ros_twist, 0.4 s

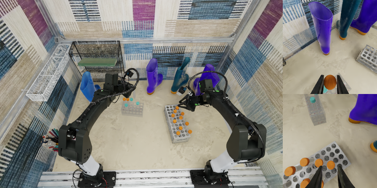R 369 -184 179, 32 63 -71, 89 -45 0, 26. L 447 107 258, 62 -62 -49, -70 -71 1, 20. Camera -114 60 889, 62 0 -78, -2 -100 -1

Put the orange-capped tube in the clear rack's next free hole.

right_twist: {linear: {x: 0.017, y: 0.011, z: -0.042}, angular: {x: 0.00, y: -0.02, z: -0.02}}
right_gripper: {position: 0.027}
left_twist: {linear: {x: -0.003, y: 0.002, z: -0.108}, angular: {x: 0.01, y: 0.04, z: 0.01}}
left_gripper: {position: 0.019}
